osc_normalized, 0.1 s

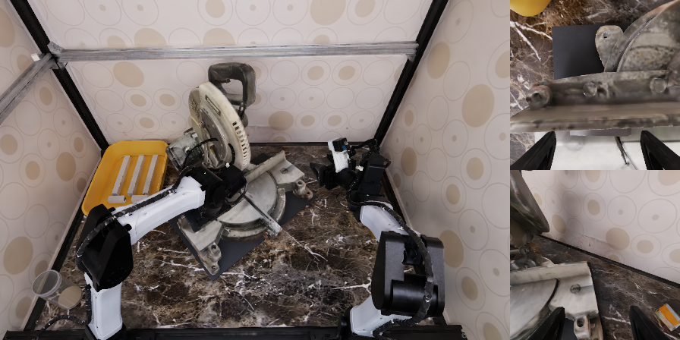R 456 -273 218, 84 48 -26, 49 -87 -1, 61. L 328 88 125, 29 26 -92, 62 -78 -3, 82. Camera -129 -65 882, 64 0 -77, -1 -100 -1

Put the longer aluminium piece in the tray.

[0.000, 0.000, 0.000, 0.000, 0.000, 0.000, -0.29, 0.003, 0.001, -0.013, 0.000, 0.000, 0.000, -0.71]
